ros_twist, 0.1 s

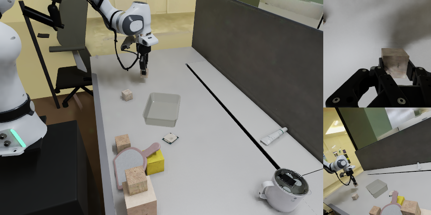R 520 379 75, -1 1 -100, 40 92 0, 40. Camera 283 -641 607, 25 76 -60, 95 -31 1

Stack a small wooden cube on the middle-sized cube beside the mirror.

twist: {linear: {x: -0.044, y: -0.109, z: 0.023}, angular: {x: -0.01, y: -0.03, z: 0.08}}
gripper: {position: 0.001}
